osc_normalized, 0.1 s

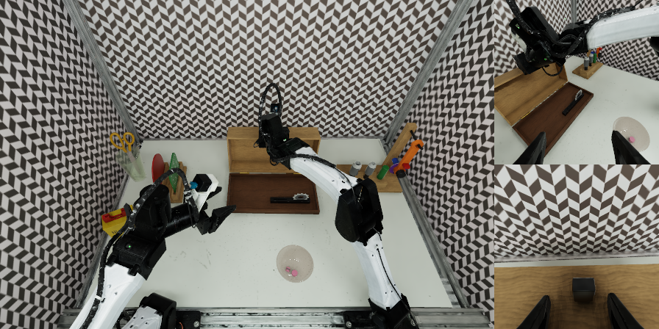R 580 -23 212, 89 -2 -46, -2 -100 0, 54. L 236 125 305, 56 -79 -26, -82 -58 -1, 64. Camera -119 57 879, 63 1 -77, 0 -100 -2

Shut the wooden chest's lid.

[0.022, -0.002, -0.009, 0.000, 0.000, 0.000, -0.15, 0.000, 0.000, 0.000, 0.000, 0.000, 0.000, -0.36]
